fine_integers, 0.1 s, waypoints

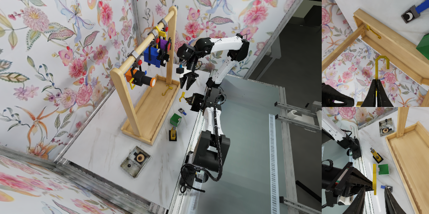R 178 -49 281, -1 74 -67, 92 -25 -29, 34. L 143 -30 202, 74 -43 -52, 0 77 -63, 4. Camera 92 508 883, 22 -52 -83, -92 -38 -1
17843,-4851,28108,-19809,-13254,-5702,3414,14313,-2980,20200,-3476,21942,-7859,373

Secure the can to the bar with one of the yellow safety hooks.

17838,-4826,28109,-19822,-13272,-5620,3438,14334,-3161,20566,-3582,21896,-8040,0
